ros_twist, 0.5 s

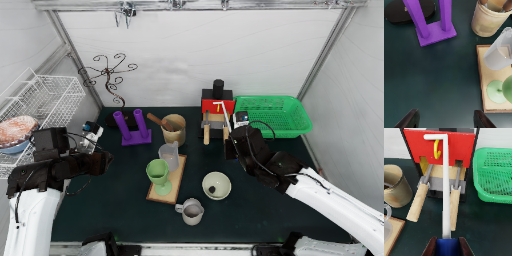R 319 -120 271, 85 11 -51, 12 -99 -2, 22. L 250 319 260, 66 -14 -74, -21 -98 -1, 56. Camera -78 14 792, 65 1 -76, 1 -100 -1

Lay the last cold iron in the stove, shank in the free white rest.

right_twist: {linear: {x: -0.004, y: 0.000, z: -0.073}, angular: {x: -0.01, y: 0.02, z: 0.02}}
right_gripper: {position: 0.000}
left_twist: {linear: {x: 0.000, y: 0.000, z: 0.000}, angular: {x: 0.00, y: 0.00, z: 0.00}}
left_gripper: {position: 0.056}
